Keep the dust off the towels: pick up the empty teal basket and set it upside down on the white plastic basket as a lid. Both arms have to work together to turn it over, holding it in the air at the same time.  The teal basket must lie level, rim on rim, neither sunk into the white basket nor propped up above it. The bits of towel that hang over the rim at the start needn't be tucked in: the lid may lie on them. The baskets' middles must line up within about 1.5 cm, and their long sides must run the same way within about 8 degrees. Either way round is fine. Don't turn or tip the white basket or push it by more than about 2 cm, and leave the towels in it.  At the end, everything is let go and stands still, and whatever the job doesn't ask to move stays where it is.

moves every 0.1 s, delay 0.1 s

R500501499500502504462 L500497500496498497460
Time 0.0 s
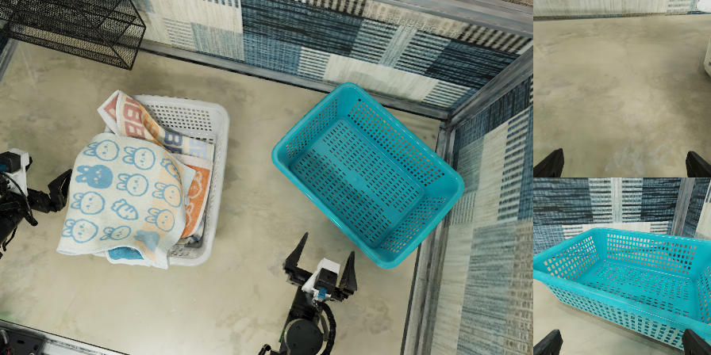C577 R533685260539511592592500461094 L380701306525548584596501471094

R500502498499505509462 L499493500493497494460
R500504496498509515481 L499485499488494489480
R500503495499512520500 L499474500486492486500
R502505495498515523500 L499472496483490484500
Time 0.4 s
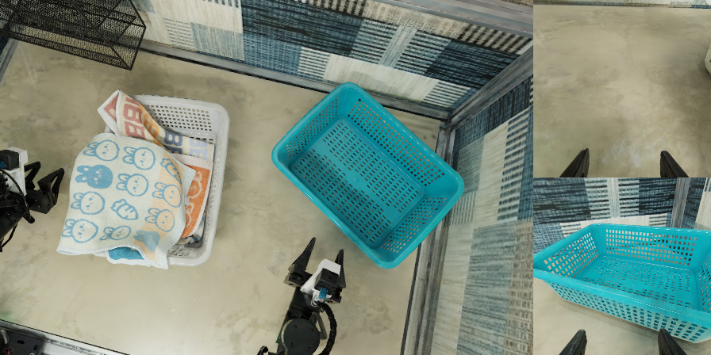C577 R532686259541515590591507458057 L380700305525554581597494475054

R505508496498517525500 L499478490479490483500
R506509496497518525500 L500485483475490483500
R507509496496519525500 L500488480473489483500
R509507497496520525500 L502487477473489484500
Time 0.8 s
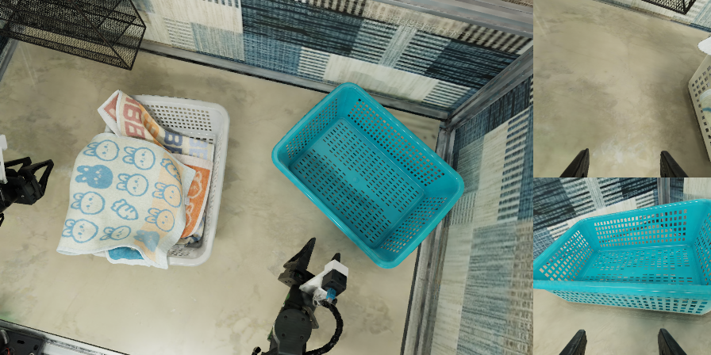C577 R531688258548528583579528445057 L380691305526564572596473489054

R510505498496520525500 L504485475474489484500
R510505499496520524500 L506486473474489484500
R509505498496520524500 L509486472474490484500
R508504498496520524500 L511486471474490485500
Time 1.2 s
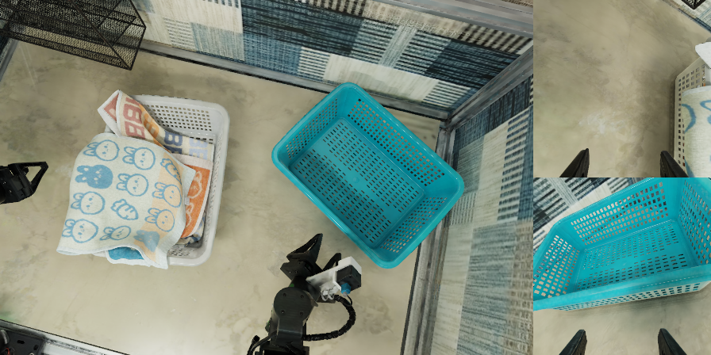C577 R533688259553541574560544433057 L382686300530575559591459507054

R508503498495520524500 L514486470473490485500
R508505498494520523500 L516488469473490486500
R509507497493520523500 L518491467471490486500
R509508496492520523500 L520494466470491487500
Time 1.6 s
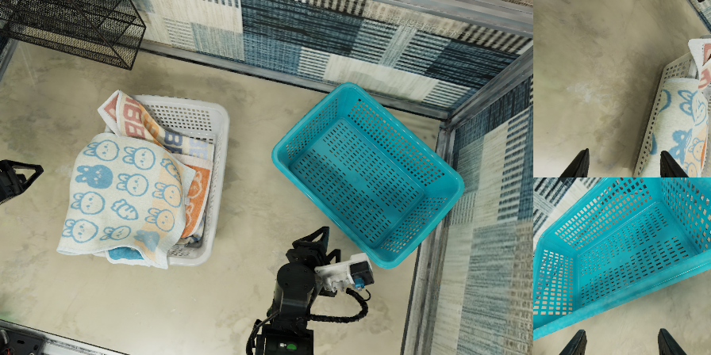C577 R534686262553552567540554426057 L385680295534581548584451523054

R510507495492521523500 L520494465470491487500
R507506496492520523500 L521492465470491487500
R505507495492520523500 L522491465470491487500
R504507494492520523500 L523490465469491488500
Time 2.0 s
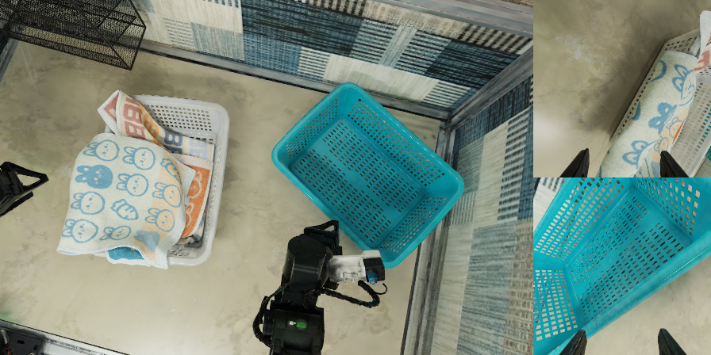C577 R536686264551568553510557418057 L391677287542586529573449545054

R504507493491520523500 L524490465469491488500
R503505493491520523500 L524489465469491489500
R502505494491520523500 L524489464468491489500
R500505493491520523500 L524488465468491489500
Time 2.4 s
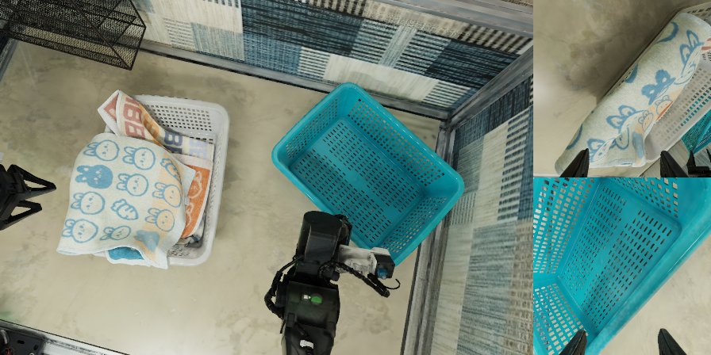C577 R538685266545578543486554417057 L398674281549586514564454561054

R499505492490520523500 L524487465468491489500
R499505491490520523500 L524486465467491490500
R498504490490519522500 L524485467468492490500
R497505487490515517500 L518488472474494493500
